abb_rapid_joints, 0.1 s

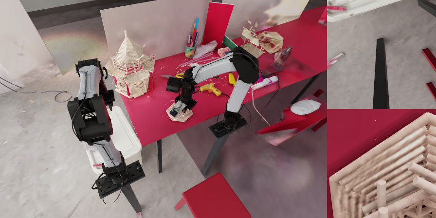R joints 45 90 53 -53 1 -65, 177 -131 43, 0 -1 -100, 94 34 0, 4. L joints -12 91 85 -84 0 1, 268 253 176, -1 0 -100, -22 -97 0, 32. Camera -323 254 836, 56 -28 -78, -46 -89 0
T_ROB_R: MoveAbsJ [45.5,90.3,52.7,-52.7,0.6,-64.7], vmax, fine, tool0;
T_ROB_R: g_MoveTo 3.9;
T_ROB_L: MoveAbsJ [-11.9,91.0,84.6,-84.0,0.2,1.0], vmax, fine, tool0;
T_ROB_L: g_MoveTo 32.5;

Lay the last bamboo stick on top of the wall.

T_ROB_R: MoveAbsJ [45.2,90.1,52.5,-52.4,0.2,-65.0], vmax, fine, tool0;
T_ROB_R: g_MoveTo 26.2;
T_ROB_L: g_MoveTo 33.3;
